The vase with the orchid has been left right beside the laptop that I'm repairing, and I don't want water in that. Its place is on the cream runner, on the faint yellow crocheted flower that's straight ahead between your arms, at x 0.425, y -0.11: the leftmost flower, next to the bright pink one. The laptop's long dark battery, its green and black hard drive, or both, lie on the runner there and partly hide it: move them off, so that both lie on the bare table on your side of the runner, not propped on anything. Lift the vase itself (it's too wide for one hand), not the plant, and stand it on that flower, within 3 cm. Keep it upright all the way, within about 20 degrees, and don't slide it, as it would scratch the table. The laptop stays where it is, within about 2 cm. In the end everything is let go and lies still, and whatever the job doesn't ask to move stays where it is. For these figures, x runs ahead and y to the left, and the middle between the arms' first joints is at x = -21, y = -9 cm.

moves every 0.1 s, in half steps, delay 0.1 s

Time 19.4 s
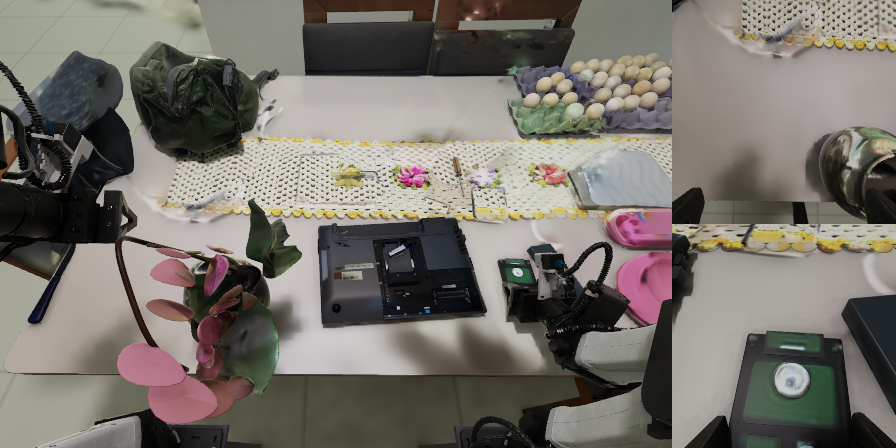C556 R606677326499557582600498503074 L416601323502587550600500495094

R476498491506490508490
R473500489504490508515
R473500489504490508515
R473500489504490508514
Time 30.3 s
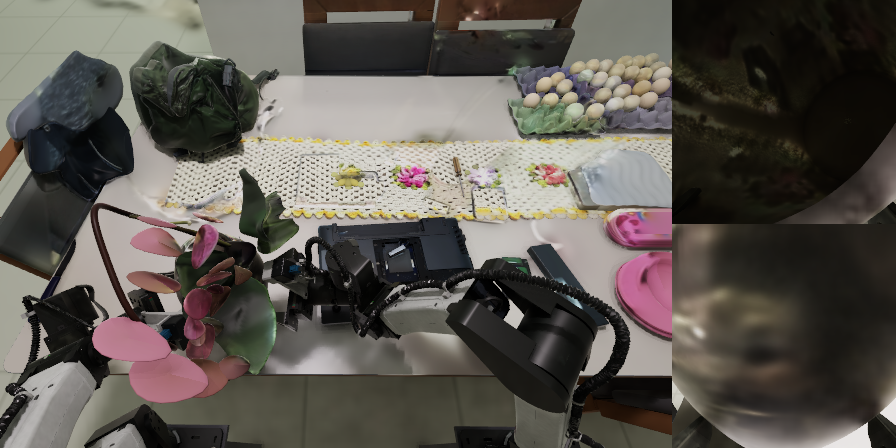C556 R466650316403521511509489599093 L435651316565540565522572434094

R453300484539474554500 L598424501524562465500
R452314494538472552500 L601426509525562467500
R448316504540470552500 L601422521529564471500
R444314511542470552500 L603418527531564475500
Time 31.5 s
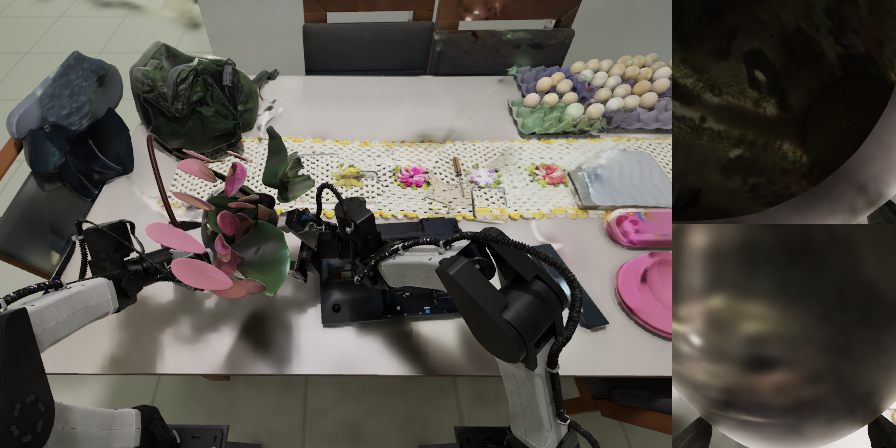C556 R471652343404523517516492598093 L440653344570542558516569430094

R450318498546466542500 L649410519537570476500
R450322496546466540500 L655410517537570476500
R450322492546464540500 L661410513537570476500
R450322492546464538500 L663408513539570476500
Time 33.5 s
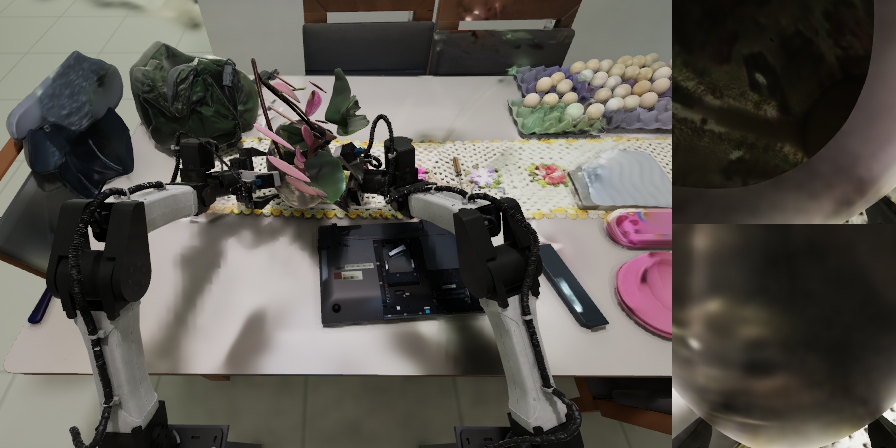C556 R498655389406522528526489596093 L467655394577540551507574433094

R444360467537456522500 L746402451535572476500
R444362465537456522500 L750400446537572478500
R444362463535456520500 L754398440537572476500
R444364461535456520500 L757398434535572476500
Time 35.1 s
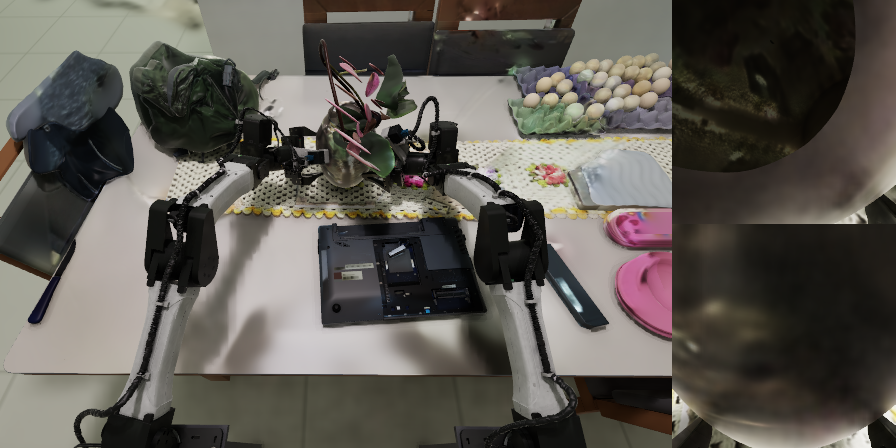C556 R525658406408522533531489594093 L494658413580539546502574433094

R387362431533450519500 L715384376537568474500
R387360431535450518500 L717382376537568474500
R385360431535452518500 L717382376539568474500
R387360429535452518500 L717382376539568474500
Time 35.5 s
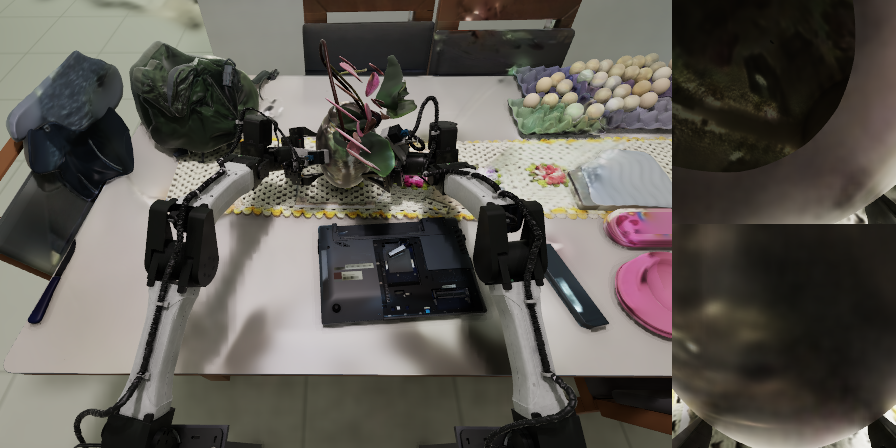C556 R525658406408522533531490595093 L494659413580539546502574432094

R387360429535452518500 L717380376539568474500
R391372431533452519500 L721394376535568476500
R395382433531452519500 L725406376533568476500
R399392435529454517500 L727418375531568477500
R399402435527454517500 L728430373529566479500
R399406435525454517500 L726436373527566479500
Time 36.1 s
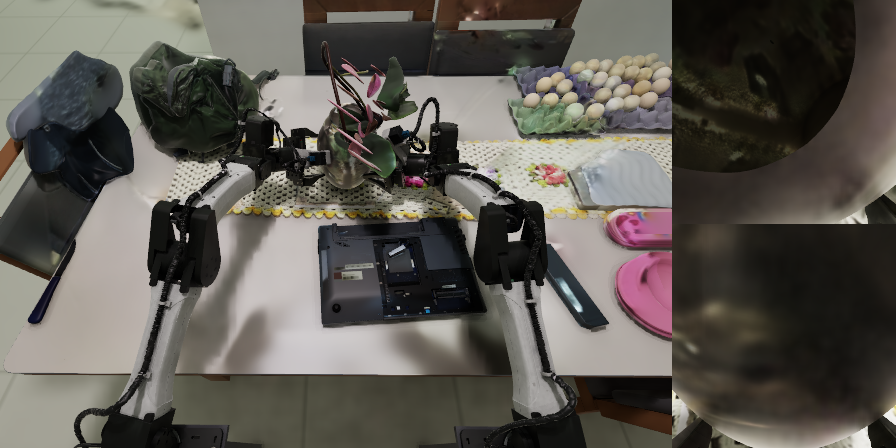C556 R526660406408523533531491595093 L495660413580540545502573432094

R399406437525454517500 L726436373525566479500
R399410439525456517500 L722436370523566479500
R395424437523456517500 L720444366521566481500
R397436439521458517500 L708454368517562483500
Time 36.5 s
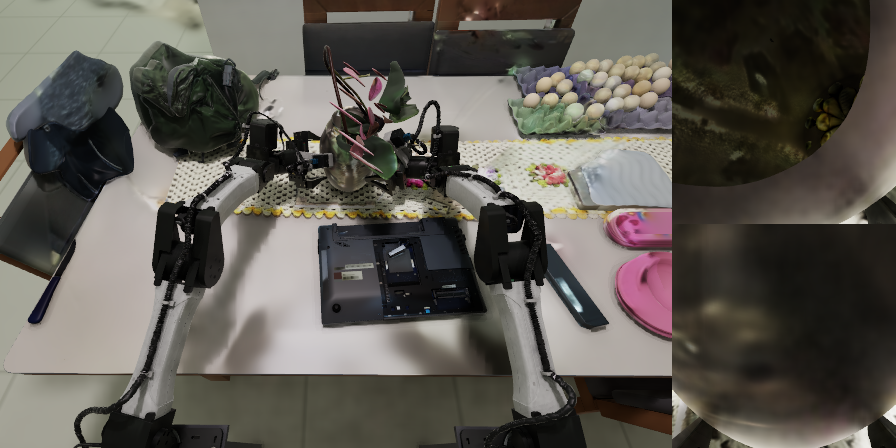C556 R527662406408524533532492595093 L496662413580541545502573431094

R401450440519458515500 L700464371515558483500
R411462444517462515500 L687476379511552487500
R422476450513464513500 L671488390510546492500
R432490451509468512500 L655496397504542494500
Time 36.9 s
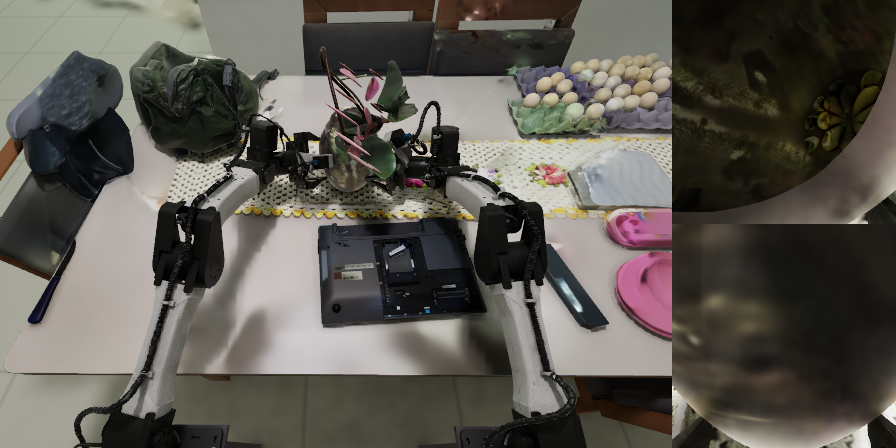C556 R527662406408523532531491595092 L496663414579540546503574433094

R442504455507470512500 L640508403500536498500
R446516454502472510500 L634520404496532500500
R450530456500474508500 L626530406494530502500
R450528456496476508500 L628528406492532502500
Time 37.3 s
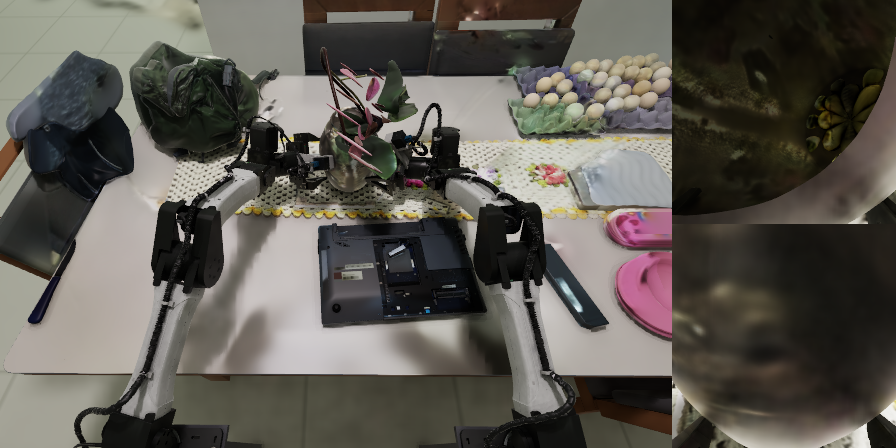C556 R527662406407520532530489595092 L496663413579539548503575434094

R448526456494476506500 L628526406492534500500
R448524454492476506500 L628524406492534500500
R448524454492478506500 L628524406492534500500
R448524454492478506500 L628524406490534500500
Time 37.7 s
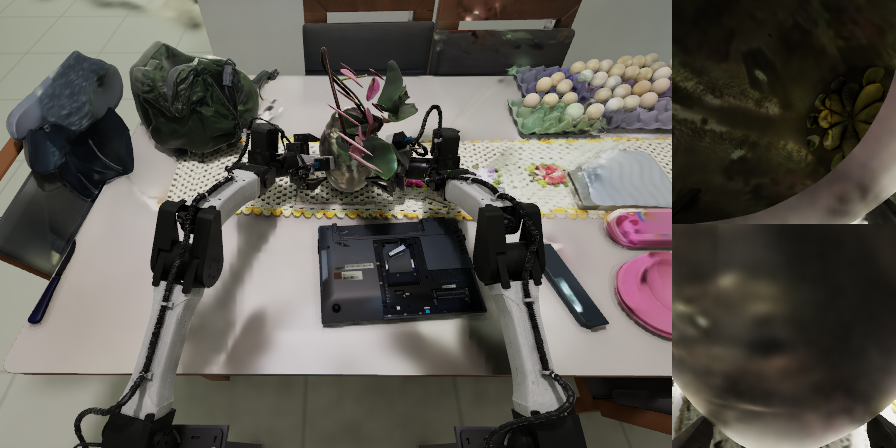C556 R527663406407519532530487595092 L496663413578539549503576435094

R448524454490478506500 L628524408490536500500
R448524454490478504500 L630524408490536500500
R448524454490478504500 L628524408490536500500
R460520464490480504514 L597524431490524502500
R473516473490484504500 L566528453490514506500
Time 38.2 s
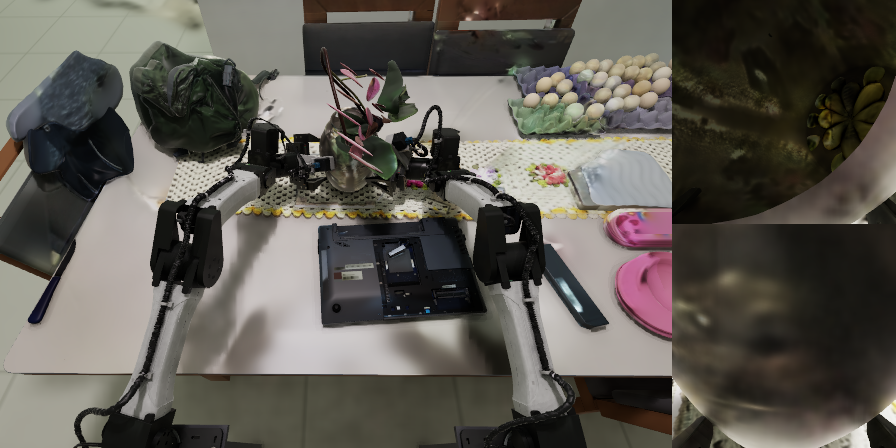C556 R527663406407519532530487595092 L496664413578539549503576435094

R483510481488486505500 L541528472490506510500
R493504486488490505500 L514526491491498512500
R503502486488492505500 L498526494491496512500
R515498485488494505500 L482524497493492512500
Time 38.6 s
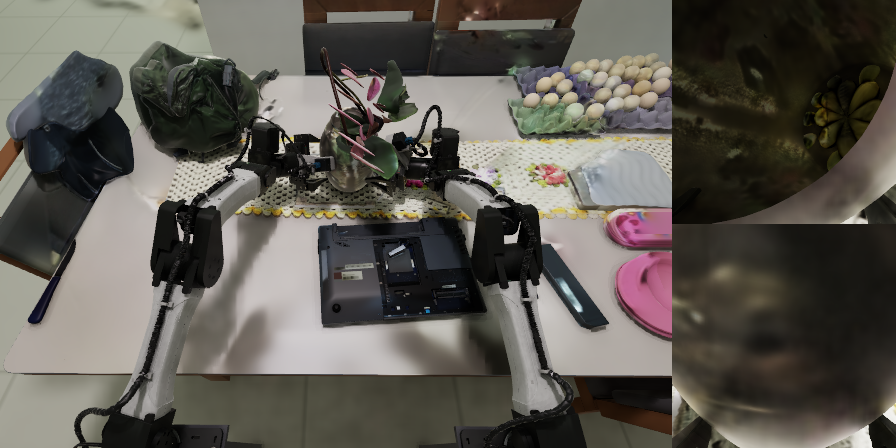C556 R527663407407519530528487595094 L496664413577542548502574433094

R533492480490494504500 L461516486494492510500
R551486474490494504500 L441502477498492508500
R567474467488492505500 L427468469504494504500
R584454464492494502500 L413450470506494504500
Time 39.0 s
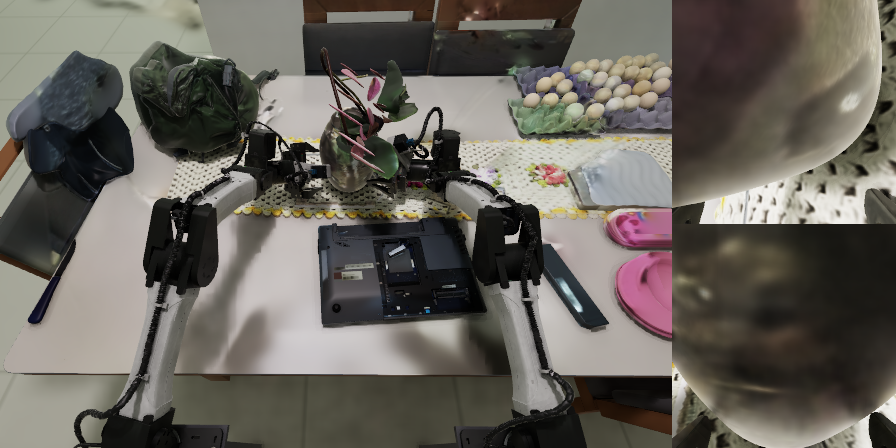C556 R529666405406519529528489595094 L491669408575548545499569428094

R589424466496494504500 L415438478512496501500
R580410464500492504500 L425426481516498501500
R558418463498490504500 L453422488518502499500
R538438462496490504500 L474420491520504499500
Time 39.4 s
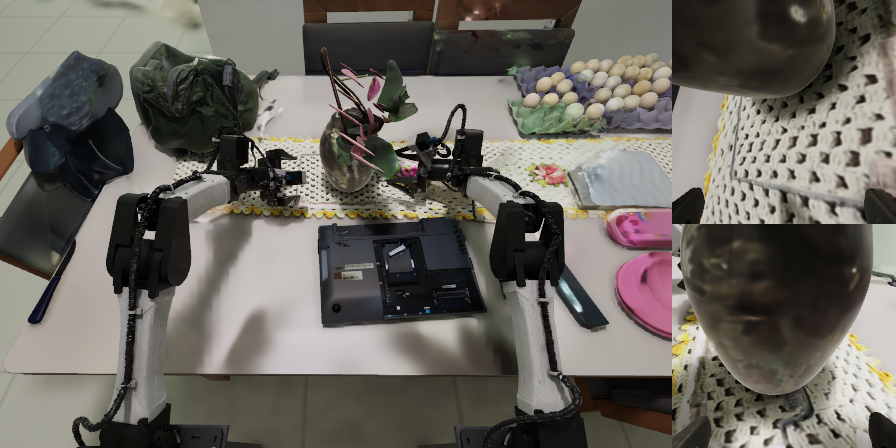C556 R541662404407520531529489595094 L476668402572551546501566425094

R521452467494490506500 L494432498518504497500
R513454471494492506500 L502446500516502499500
R511450475496492506500 L504454504514500499500
R511450477496494506500 L502454506514500499500
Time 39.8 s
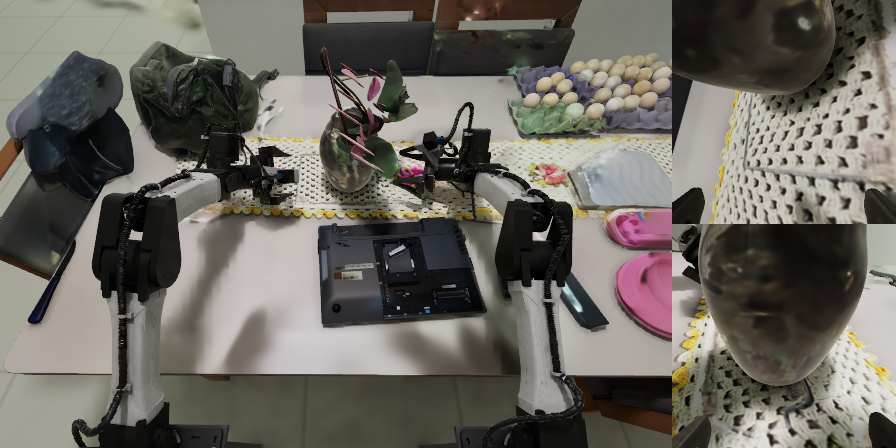C556 R544661402407521529528490596094 L474665401573550546500568426094

R511448477496494506500 L502450508516500499500
R511448479496494506500 L502448510516500499500
R511454481496496506500 L502452510514500499500
R509472486496496504500 L502464510512500499500
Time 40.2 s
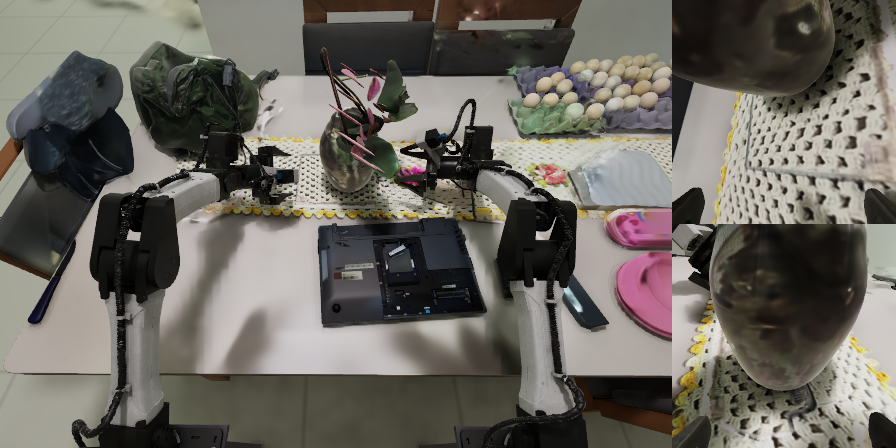C556 R544657401406519528526490596094 L474662401574549546500569427094

R506496490494498502500 L502480508508500500500
R500514494494500502500 L502494506
R498516498 L502500504
R498512502
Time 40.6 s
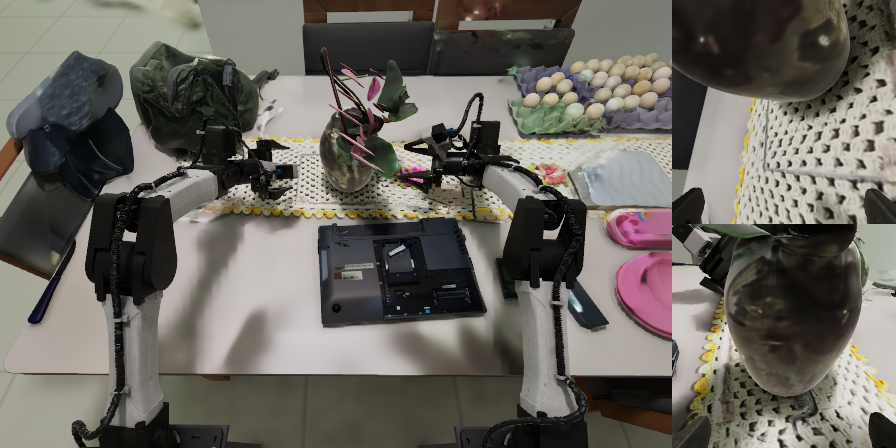C556 R545654399405518526525492596094 L474659401574547548500572430094

R498498506
R498494508
R498496506
R498498506
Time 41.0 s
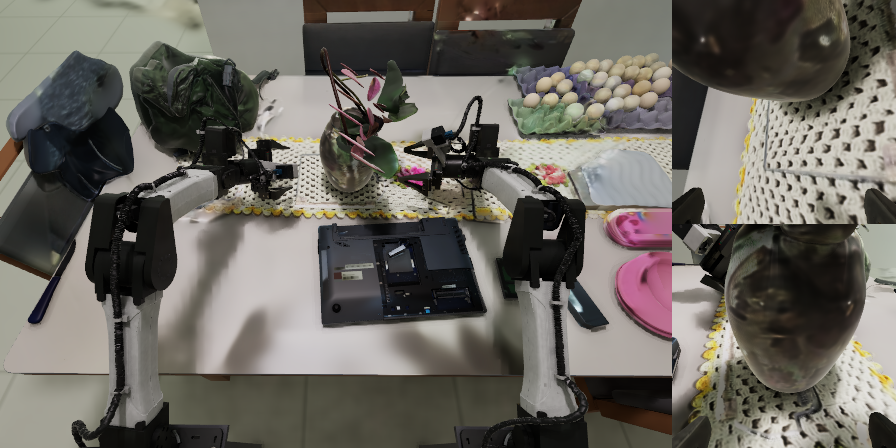C556 R545655399405518526525493596094 L474658402574547548500572431094

R498500504
hold
hold
hold
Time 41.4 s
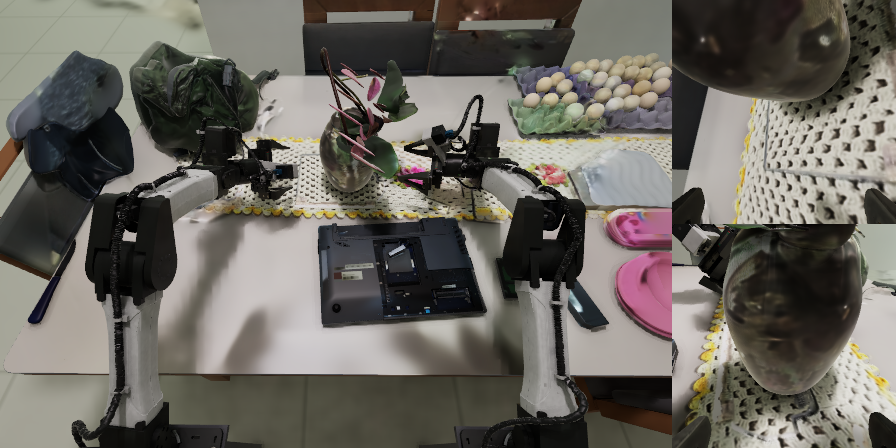C556 R545654399405518527526492596094 L474658402574547548500572431094

hold
L500504500
L500508500
L500508500
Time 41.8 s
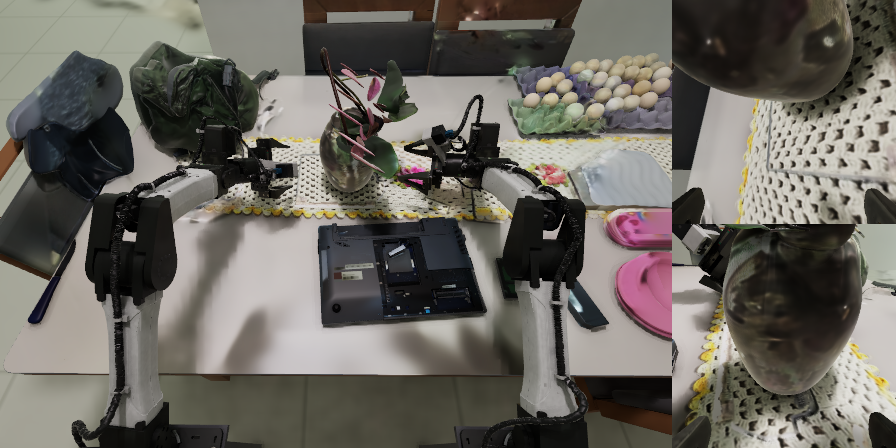C556 R545654399405518527526492596094 L474658402574547549500572431094

L498506500
L498508500
L500508500
L500506500
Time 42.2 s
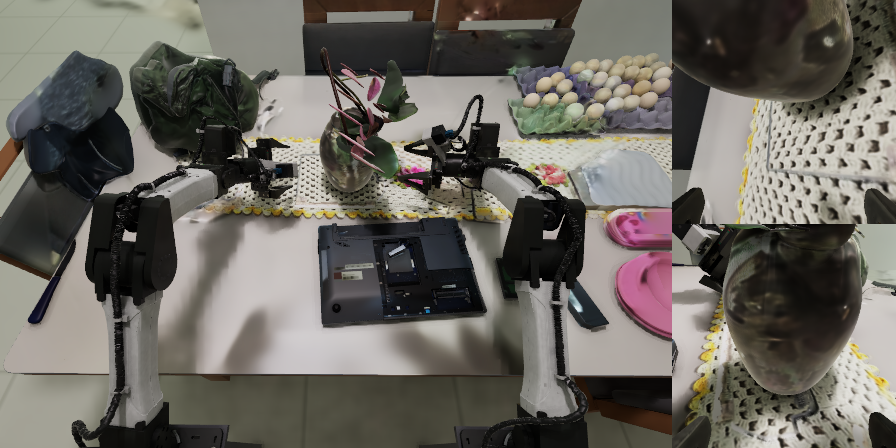C556 R545654399405518527526492596094 L474658402574547549500572431094

L500506500
L500506500
L500506500
L498506500
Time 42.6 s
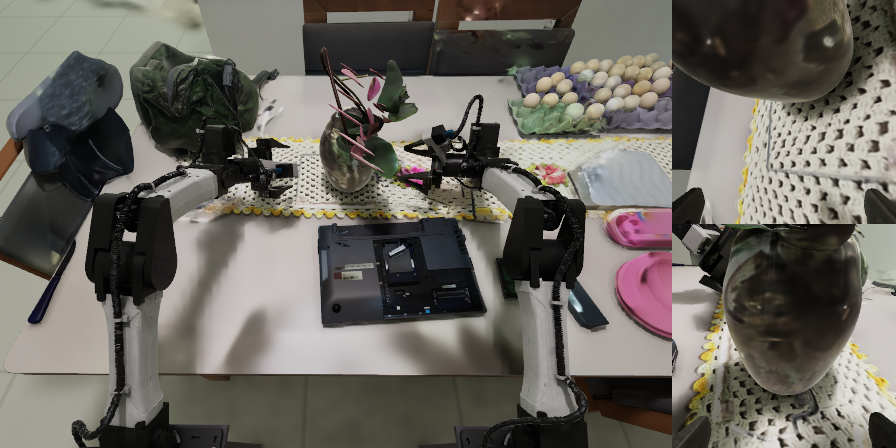C556 R545654400405518527526492596094 L474658402574547549500572431094

L498506500
L500506500
L500506500
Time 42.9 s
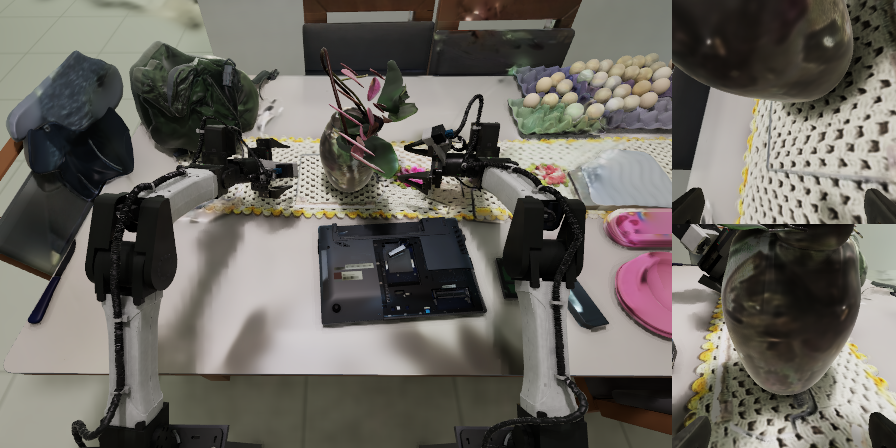C556 R545654400405518527526491596094 L474658402574547549500572431094

done
